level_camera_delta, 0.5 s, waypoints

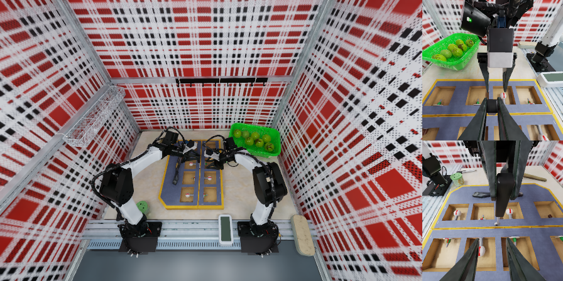R -29 746 444, -85 53 0, 2 3 100, 42. L -87 686 459, 91 40 -2, -2 -1 -100, 16. Camera 892, -1 76 65, 100 1 0

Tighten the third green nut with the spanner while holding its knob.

R477467516504499509501 L499498500502498501484
